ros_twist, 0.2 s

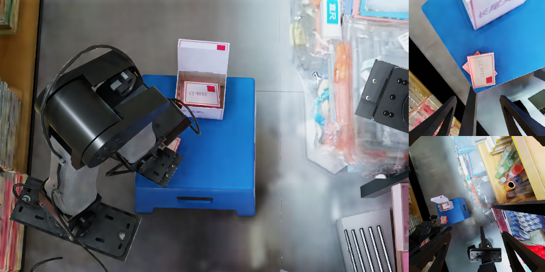R 277 -175 783, 46 0 -89, -1 -100 0, 92. L 161 171 352, 13 3 -99, -16 -99 -5, 78. Camera -9 0 1459, 22 7 -97, 34 -94 1

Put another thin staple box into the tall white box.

right_twist: {linear: {x: 0.000, y: 0.000, z: 0.000}, angular: {x: 0.00, y: 0.00, z: 0.00}}
right_gripper: {position: 0.092}
left_twist: {linear: {x: 0.039, y: -0.010, z: -0.053}, angular: {x: -0.03, y: -0.09, z: 0.04}}
left_gripper: {position: 0.078}
